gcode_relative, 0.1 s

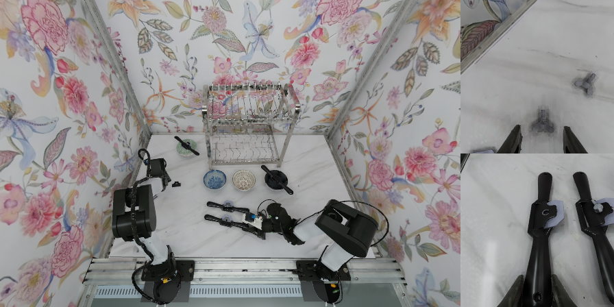R 171 -5 13, 15 84 -53, 99 -16 2, 26. L 395 434 38, 51 41 -76, 62 -78 -1, 40. Camera -113 69 887, 62 -1 -78, 0 -100 1

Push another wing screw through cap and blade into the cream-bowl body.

T1 G91 G1 X0.4 Y0.0 Z0.0 A0.0 B0.0 C0.0 S0.0
T2 G91 G1 X0.0 Y-0.5 Z-0.3 A0.0 B0.0 C0.0 S39.8
